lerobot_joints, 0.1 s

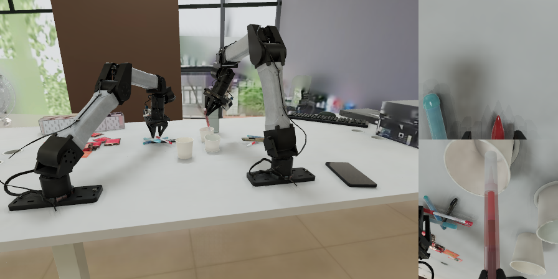R joints 13 109 95 -68 -27 70, 361 -146 142, 1 48 -88, -82 -49 -28, 8. L joints -30 148 135 -70 -11 -59, 473 77 24, 21 11 -97, 49 -87 0, 35. Camera -580 22 329, 94 -18 -31, -18 -98 0
{"right_j1.pos": 13.3, "right_j2.pos": 108.9, "right_j3.pos": 95.2, "right_j4.pos": -68.2, "right_j5.pos": -27.5, "right_j6.pos": 70.5, "right_grip.pos": 9, "left_j1.pos": -30.1, "left_j2.pos": 147.8, "left_j3.pos": 135.3, "left_j4.pos": -70.3, "left_j5.pos": -11.4, "left_j6.pos": -58.7, "left_grip.pos": 37}

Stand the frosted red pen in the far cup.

{"right_j1.pos": 13.0, "right_j2.pos": 110.5, "right_j3.pos": 89.6, "right_j4.pos": -60.6, "right_j5.pos": -28.8, "right_j6.pos": 69.2, "right_grip.pos": 0, "left_j1.pos": -30.3, "left_j2.pos": 149.8, "left_j3.pos": 137.0, "left_j4.pos": -70.6, "left_j5.pos": -11.6, "left_j6.pos": -58.4, "left_grip.pos": 36}
